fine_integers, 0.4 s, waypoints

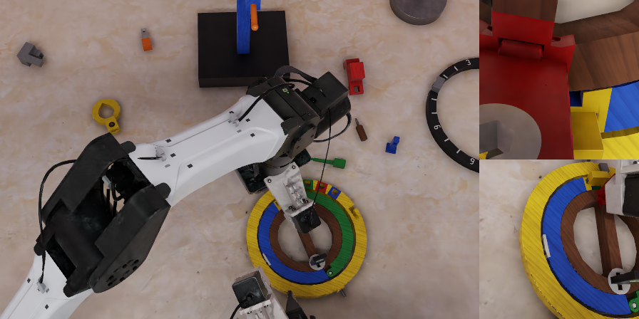R 108 -57 67, 76 1 -65, 30 -90 33, 31. L 319 -37 14, 12 8 -99, -51 86 1, 11. Camera -6 -1 845, 39 0 -92, 0 -100 0
10773,-5733,6713,26321,6232,12062,3060,31894,-3750,1417,-7936,28932,708,1092

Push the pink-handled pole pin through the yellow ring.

10792,-5742,6705,26310,6226,12074,3070,31646,-2685,5394,-9656,28452,76,0
